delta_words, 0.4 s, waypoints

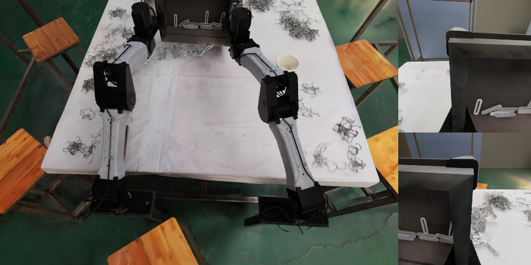R 120 536 805, -1 10 99, 100 2 1, 11. L -189 524 837, 12 8 99, 99 2 -12, 11. Camera 728, -3 89 45, 100 3 0

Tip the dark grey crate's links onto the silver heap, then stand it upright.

R up 34 near 13 tipaway 25 cw 1 tipright 3 close 11 L left 3 up 31 near 16 tipaway 27 cw 1 tipright 3 close 11
